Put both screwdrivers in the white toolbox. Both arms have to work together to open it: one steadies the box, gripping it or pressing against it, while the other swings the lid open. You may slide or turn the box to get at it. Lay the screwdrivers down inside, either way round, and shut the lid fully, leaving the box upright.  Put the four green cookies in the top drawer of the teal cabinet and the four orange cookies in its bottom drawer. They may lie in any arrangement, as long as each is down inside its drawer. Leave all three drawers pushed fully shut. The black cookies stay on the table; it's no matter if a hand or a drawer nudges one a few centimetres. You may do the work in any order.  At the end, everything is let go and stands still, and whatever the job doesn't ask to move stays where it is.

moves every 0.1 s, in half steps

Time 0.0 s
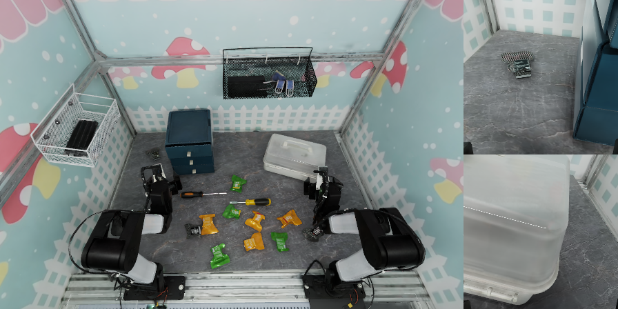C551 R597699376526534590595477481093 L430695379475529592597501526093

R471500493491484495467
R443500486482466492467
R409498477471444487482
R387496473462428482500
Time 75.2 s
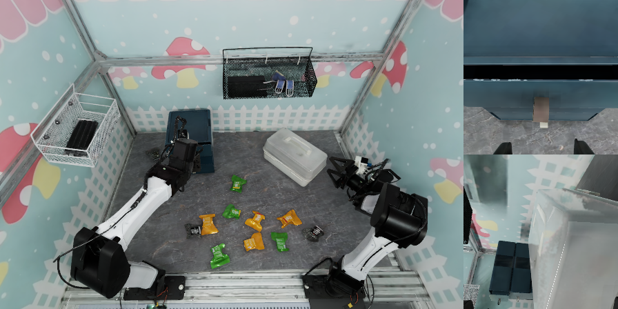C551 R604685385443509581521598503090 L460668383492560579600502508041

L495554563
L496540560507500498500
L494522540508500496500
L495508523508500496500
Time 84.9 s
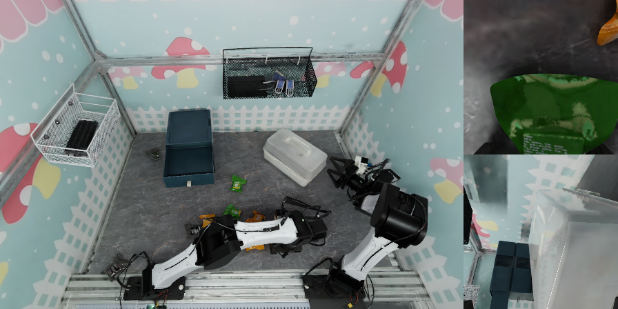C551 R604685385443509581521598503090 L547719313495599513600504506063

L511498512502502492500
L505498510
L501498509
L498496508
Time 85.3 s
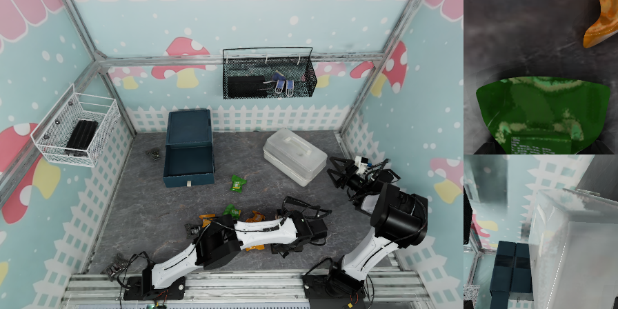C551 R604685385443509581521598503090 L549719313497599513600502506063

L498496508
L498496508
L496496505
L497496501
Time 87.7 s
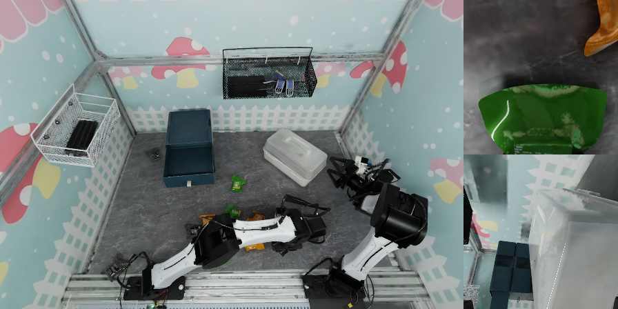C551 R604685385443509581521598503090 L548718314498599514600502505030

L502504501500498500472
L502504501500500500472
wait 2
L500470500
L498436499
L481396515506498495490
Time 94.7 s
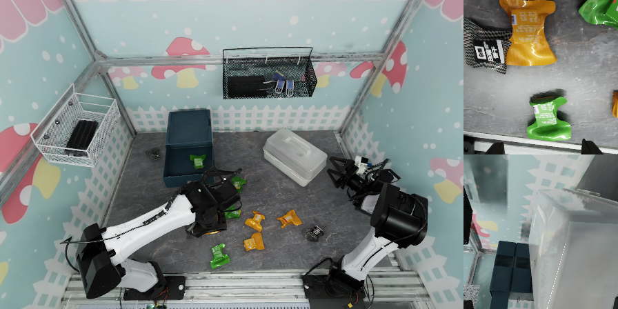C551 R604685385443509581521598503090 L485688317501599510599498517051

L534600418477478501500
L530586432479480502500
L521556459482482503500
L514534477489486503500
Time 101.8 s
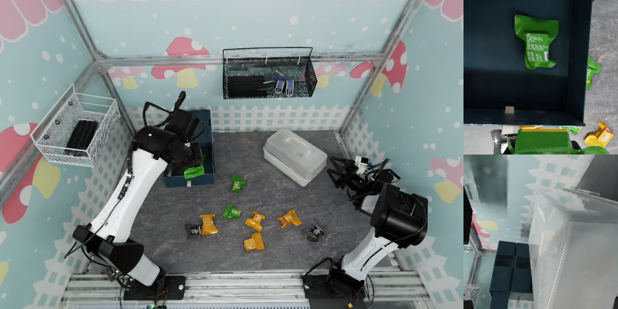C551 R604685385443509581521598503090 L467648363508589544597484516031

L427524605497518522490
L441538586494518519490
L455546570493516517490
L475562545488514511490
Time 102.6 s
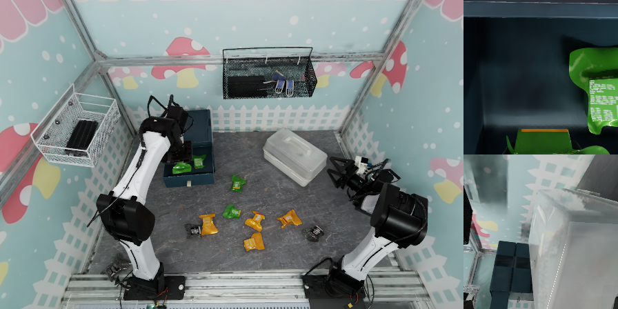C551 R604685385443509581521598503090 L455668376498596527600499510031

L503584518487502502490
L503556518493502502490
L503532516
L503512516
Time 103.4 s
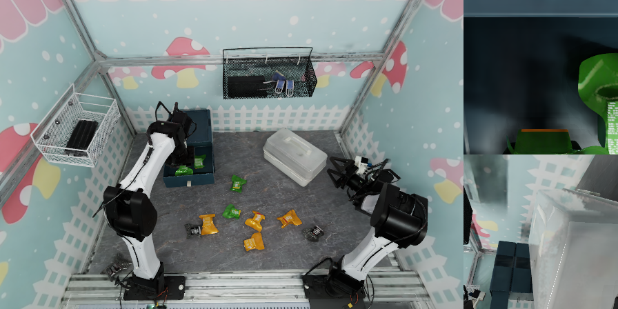C551 R604685385443509581521598503090 L455676378497597522600501509031

L501506504
L499506502
L499506502
hold
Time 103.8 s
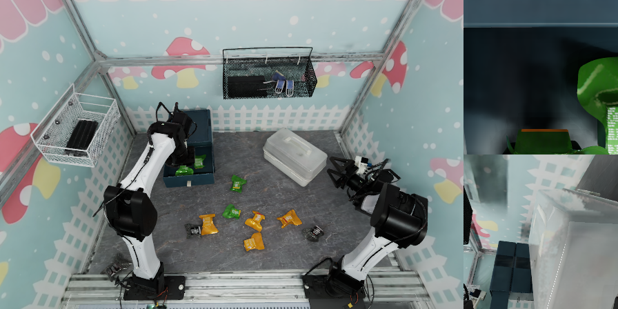C551 R604685385443509581521598503090 L456676378497597523600501509031

hold
hold
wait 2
L501498498500500500522
L501498498500500500522
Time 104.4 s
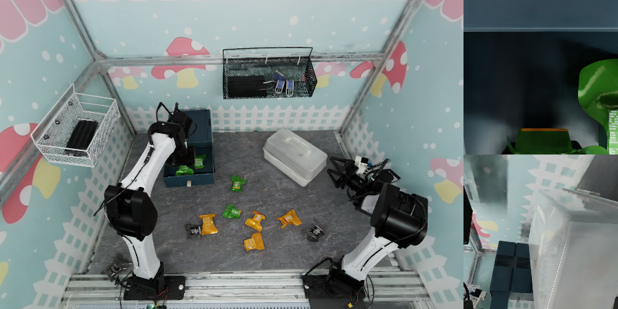C551 R604685385443509581521598503090 L455677378497597522600501509032

L501498498500500500520
hold
hold
hold
L499466496503500499500
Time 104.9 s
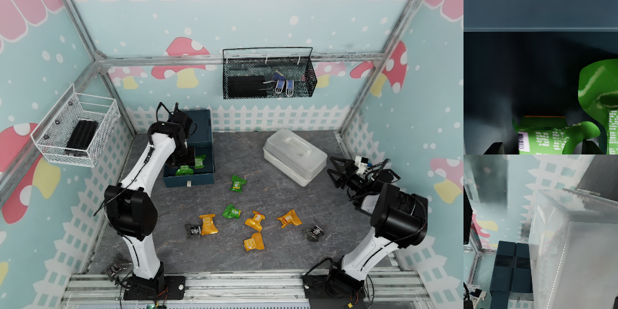C551 R604685385443509581521598503090 L455677378497597522600501509052

L500432492
L502392494518500495500
L504374495532502493500
L520398483531512495500
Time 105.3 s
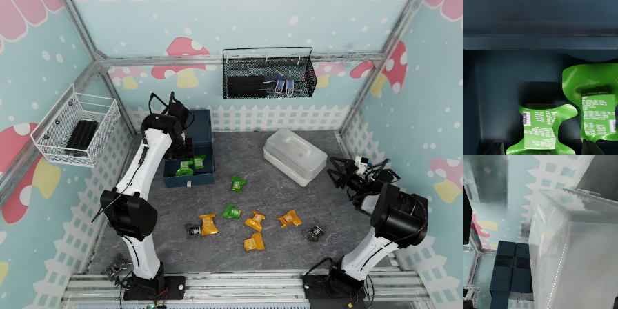C551 R604685385443509581521598503090 L456664380499595531600498508052

L536406478530524497500
L573424475529546503500
L604444476525564508500
L637460476523586514500
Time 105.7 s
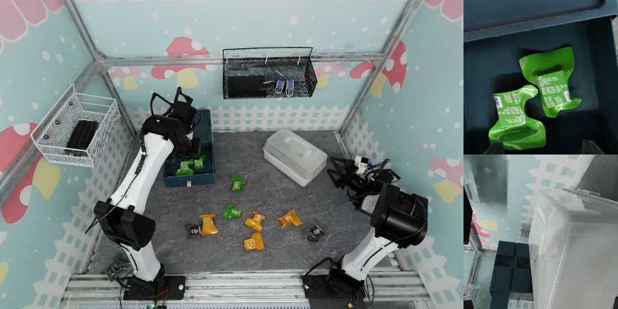C551 R604685385443509581521598503090 L467656375506592539599499485052

L655468475524602518500
L656480470521614519500
L655496467519620521500
L633534462511620524500
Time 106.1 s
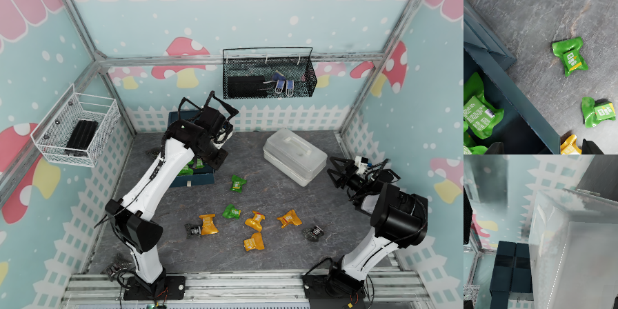C551 R604685385443509581521598503090 L491656368519591538575512435052

L617562455504620528500
L587590450497614530500
L564610443489608534500
L540628439485602535500
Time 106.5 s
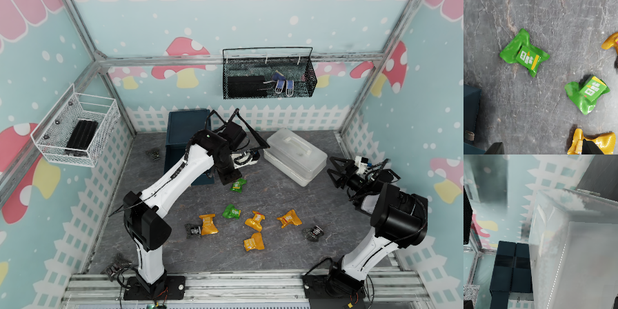C551 R604685385443509581521598503090 L502671360519596521527516405052

L527634439483598534500
L519632439482592532500
L516630442482588530500
L516608450486574525500
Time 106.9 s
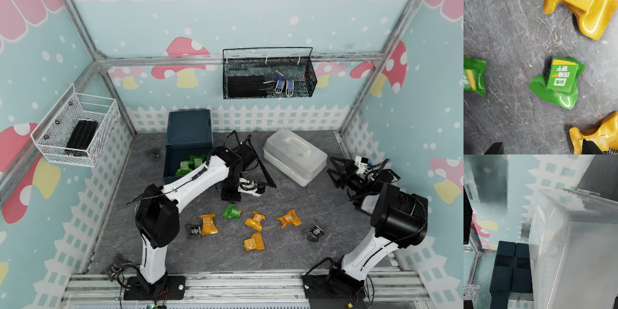C551 R604685385443509581521598503090 L504692350505600503482504402052

L513590460489562522500
L509552478494540511500
L507524492498524506500
L503508497499512502500
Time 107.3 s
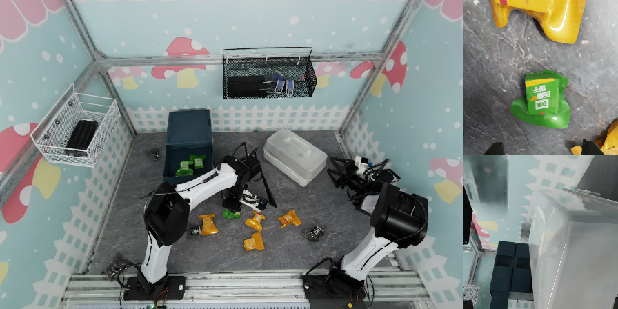C551 R604685385443509581521598503090 L505701346499600499463499407052

L503504497499508502500
L501504496
L502504494
L502502494
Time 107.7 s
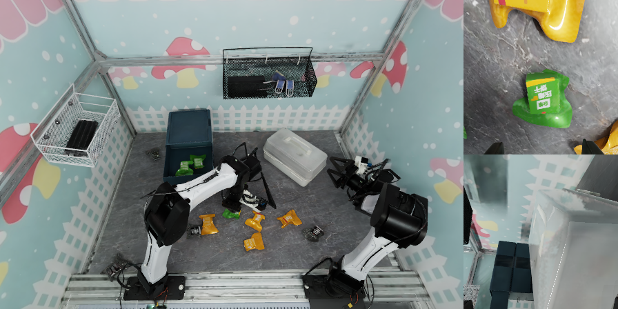C551 R604685385443509581521598503090 L505701346499600500460499408052

L502502494
L501500496
hold
hold
hold
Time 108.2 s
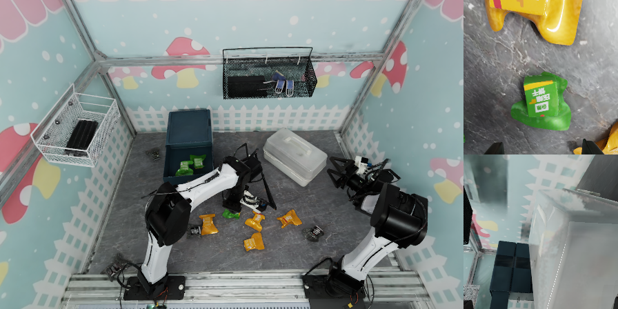C551 R604685385443509581521598503090 L505701346499600499460499408052

L506524494500502500514
L516552490500506500514
L518574489500508500507
L517586493500508500500
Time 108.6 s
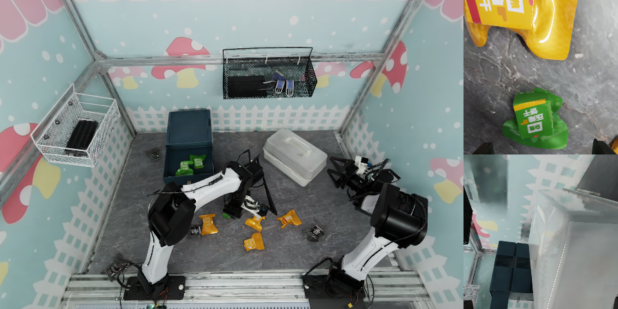C551 R604685385443509581521598503090 L506708343497600498457496410065

L514578502503506497500
L512568508504502495500
L512542510506502494500
L510524509504500493500
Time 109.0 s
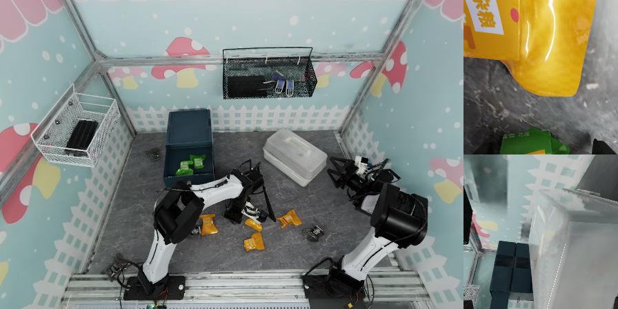C551 R604685385443509581521598503090 L507718343497600498455496411065

L508510507504500495500
L505506504
L502504501
L500504500
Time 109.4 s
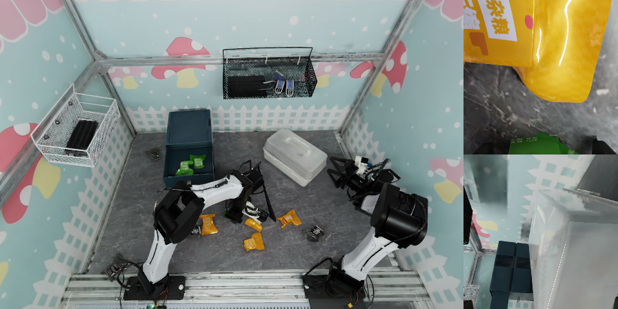C551 R604685385443509581521598503090 L508718344498600499455498411065

L500504500
hold
hold
hold
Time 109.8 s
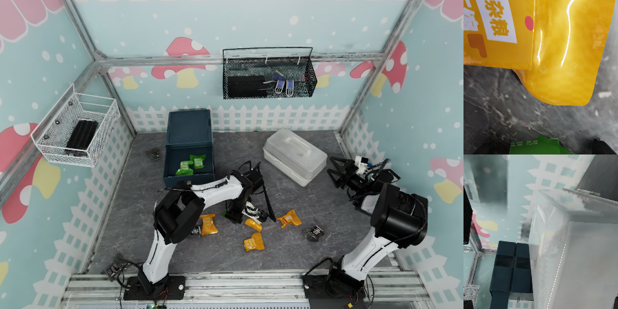C551 R604685385443509581521598503090 L508719344499600499455499411065

hold
hold
L499500497500500500460
L498498499500500500460
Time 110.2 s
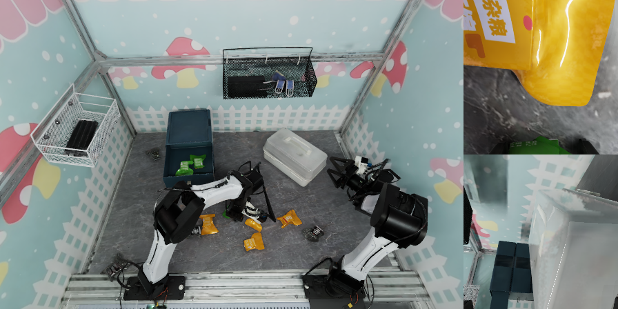C551 R604685385443509581521598503090 L508719344498600499455499411039

L500498500500500500460
L500498500500500500471
L500498500500500500471
L500498500500500500471
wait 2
L500460500
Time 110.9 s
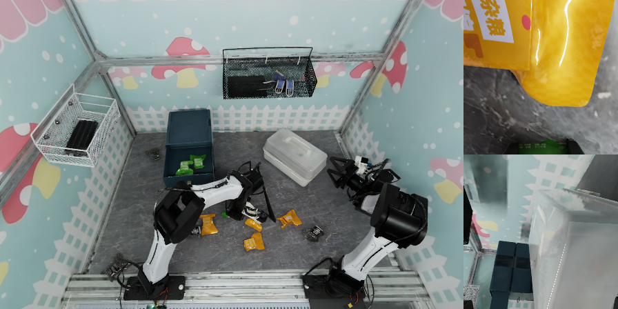C551 R604685385443509581521598503090 L508719344498600499455498411030

L498422499503500499490
L486368504509500490490
L475322507518500483490
L460294506526500477490
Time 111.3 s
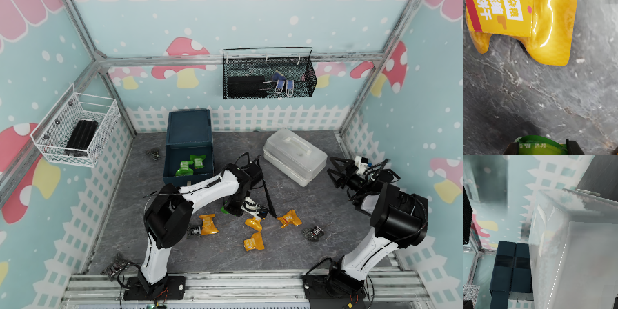C551 R604685385443509581521598503090 L507702344503600503455504411030

L451290510531500476490
L441312513530498478490
L439336514526498483490
L431356526524492484490
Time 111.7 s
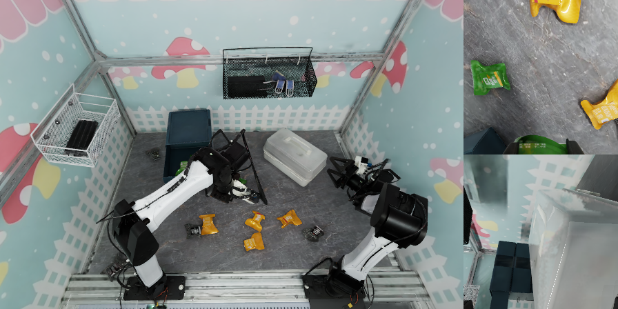C551 R604685385443509581521598503090 L499673346517597518458523412030

L424364541524488484490
L406382565523478486490
L395396580521472486490
L388428597518464489490
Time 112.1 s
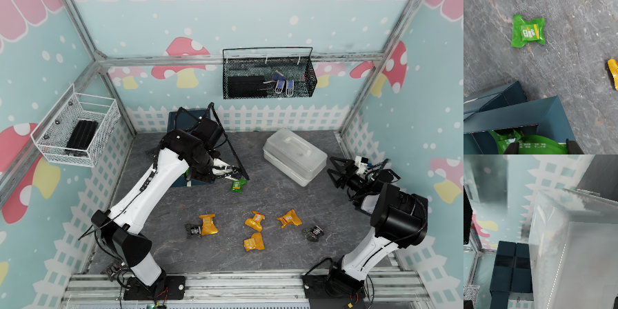C551 R604685385443509581521598503090 L484656358519593532473536411030

L389452606514460490490
L394478618509458492490
L397494629507456492490
L411510617504462493490
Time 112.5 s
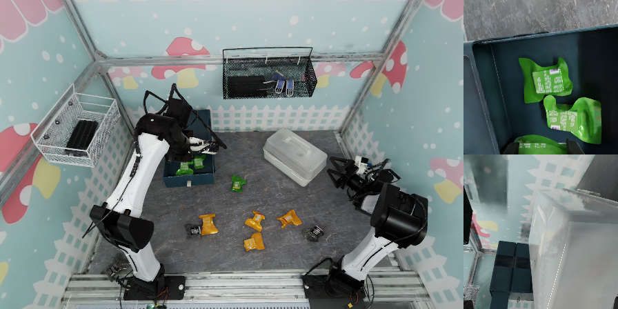C551 R604685385443509581521598503090 L464653376512591539497540408030

L425516598502466494490
L457534568497478495490
L476550549493484496490
L491570529488490498490
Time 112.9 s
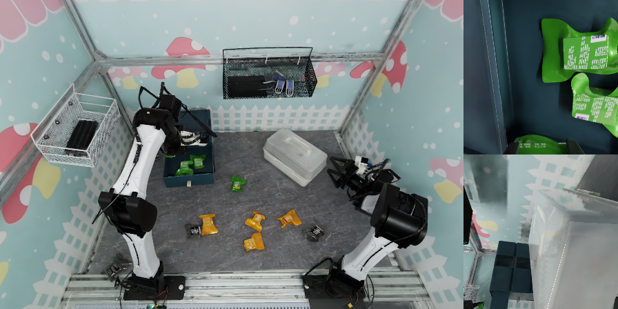C551 R604685385443509581521598503090 L456658385508593537506536407030

L498584520484492499490
L500588519484494499490
L500586519484494499490
L502556520492494498490
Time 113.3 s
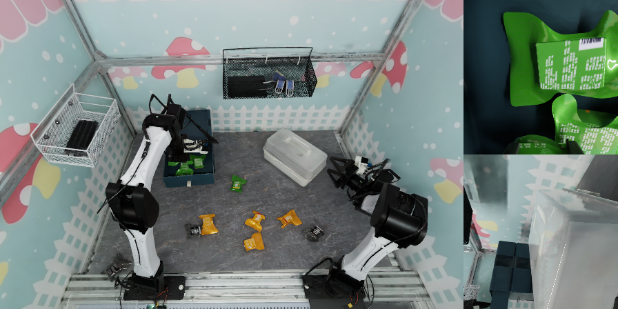C551 R604685385443509581521598503090 L455673385505597524506524403030

L500528519499494497490
L500508519503494497490
L500510515503494497490
L500510515503494497490
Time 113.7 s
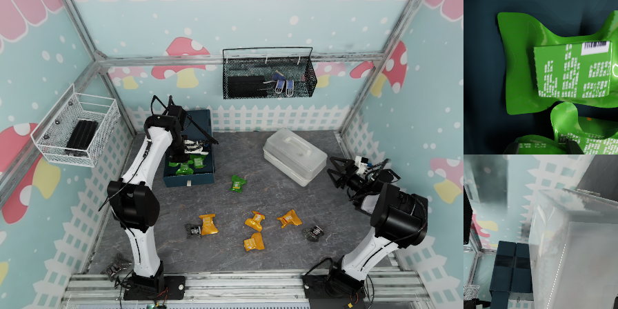C551 R604685385443509581521598503090 L455674386505597524507524403030

L500510515501494496490
L501510511
L502510507
L503510505
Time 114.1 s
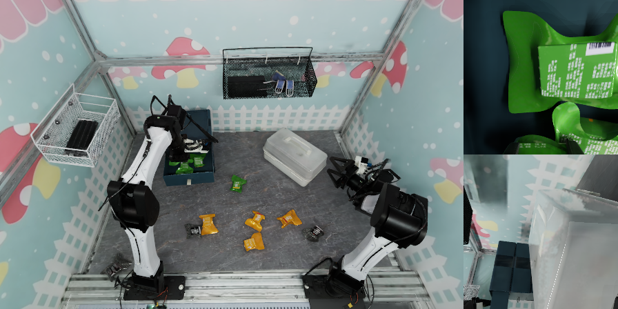C551 R604685385443509581521598503090 L455674387506596526509525404030

L501510503
L503510499
L503508497
L504508495
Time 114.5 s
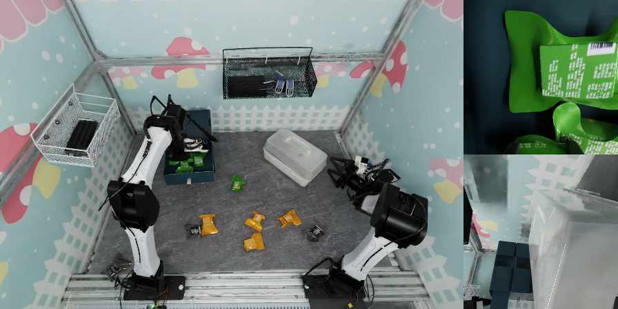C551 R604685385443509581521598503090 L455674388506596527510526404030

L502508494
L502508492
L503508490
L503508490496502501522
L502508492496502501522
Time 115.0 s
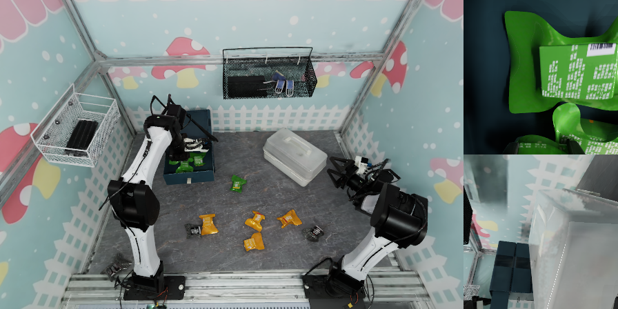C551 R604685385443509581521598503090 L455674389506596527510527404041

L502508492496502501520
L499508489
L500508487494500500500
L500510487494500500500
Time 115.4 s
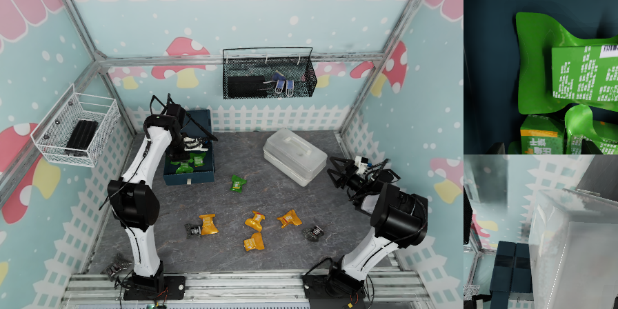C551 R604685385443509581521598503090 L455674389507596528510528404051

L499474483496500501500
L498440480498502499500
L500402481513500498500
L500366485535498494500
